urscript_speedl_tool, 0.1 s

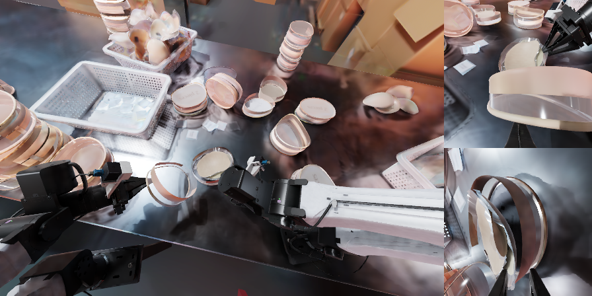R 48 476 151, -35 77 53, 60 63 -50, 24. L -178 425 119, 80 38 46, 51 -1 -86, 0. Camera 530, 6 87 49, 100 -7 0

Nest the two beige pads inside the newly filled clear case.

speedl(in_tool([-0.004, -0.006, -0.003, 0.00, 0.00, 0.00]), a=5) # right
rq_move(188) # right
speedl(in_tool([0.000, 0.000, 0.000, 0.00, 0.00, 0.00]), a=5) # left
rq_move(255) # left
